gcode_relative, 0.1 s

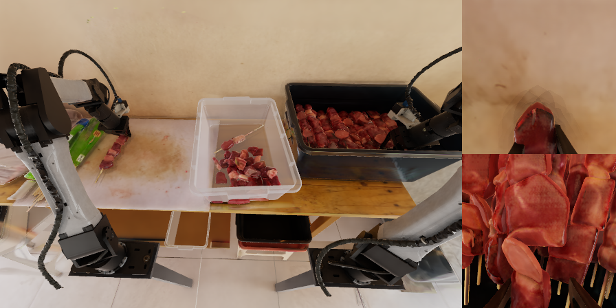R 334 -513 107, 34 5 -94, 13 -99 -1, 53. L 450 461 25, 25 0 -97, -1 -100 0, 25. Camera -75 -7 562, 62 3 -78, 4 -100 -1

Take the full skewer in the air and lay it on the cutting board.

T1 G91 G1 X-2.5 Y1.5 Z-1.1 A0.4 B0.6 C0.0 S13.0
T2 G91 G1 X-2.8 Y-0.4 Z-1.6 A-0.1 B0.9 C0.0 S41.1
